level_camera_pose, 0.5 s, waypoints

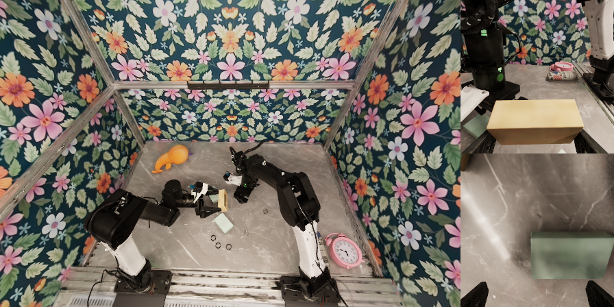R 49 809 465, -7 100 4, 46 0 89, 92. L -67 699 370, 100 5 1, 1 -2 -100, 76. Camera 853, -2 74 67, 100 3 0
R512702366493600504546500589092 L483675342600505501501498400076

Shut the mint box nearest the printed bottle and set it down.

R512703375494600502546501589092 L483675342600505501501497400074
